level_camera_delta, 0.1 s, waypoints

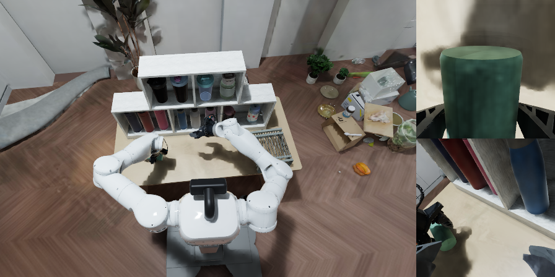R -71 1131 687, -75 58 31, 60 42 68, 79. L -340 1316 621, -20 97 13, -7 12 -99, 50. Camera 1361, 0 87 50, 100 0 0

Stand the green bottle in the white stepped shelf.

R500500499500500500501 L578467525526552520459
